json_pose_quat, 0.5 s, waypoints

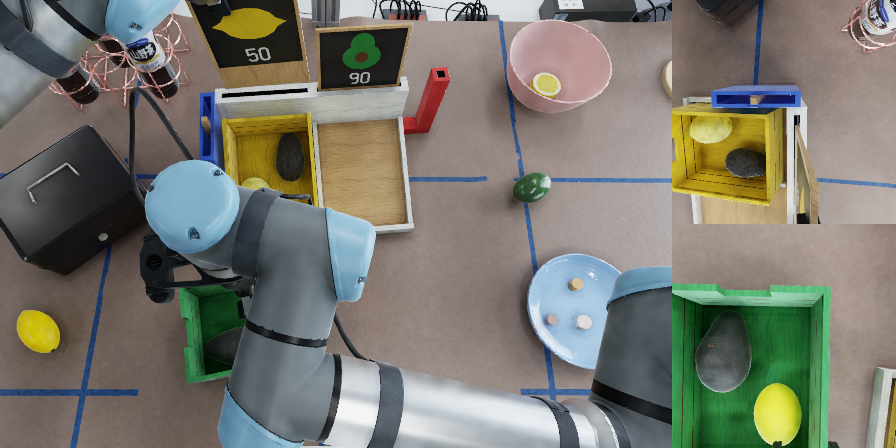R 364 101 140, 1 0 -100, 98 19 1, 34. L 686 130 344, 2 -16 -99, 100 8 1, 5. Camera 229 -12 786, 33 -2 -95, -1 -100 2
{"right": {"position": [0.364, 0.101, 0.140], "rotation": [0.004, 0.638, 0.770, 0.000], "gripper": 0.034}, "left": {"position": [0.686, 0.130, 0.344], "rotation": [0.062, 0.677, 0.731, -0.053], "gripper": 0.005}}

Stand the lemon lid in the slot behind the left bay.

{"right": {"gripper": 0.035}, "left": {"position": [0.686, 0.134, 0.334], "rotation": [0.062, 0.675, 0.733, -0.053], "gripper": 0.000}}
